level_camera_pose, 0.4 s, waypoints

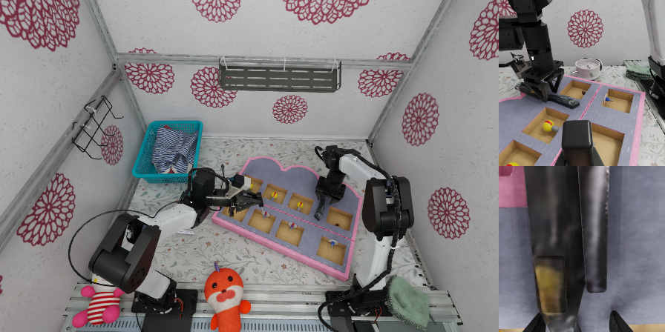R 315 821 507, -1 100 -3, 90 0 -44, 48. L 34 667 409, 99 13 3, 3 -1 -100, 15. Camera 876, 1 77 64, 100 -1 0
R579705377499600497590500456048 L508667352599513503503499400015

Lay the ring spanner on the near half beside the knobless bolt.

R576690375494600503594507466048 L508667352599513503503499400000
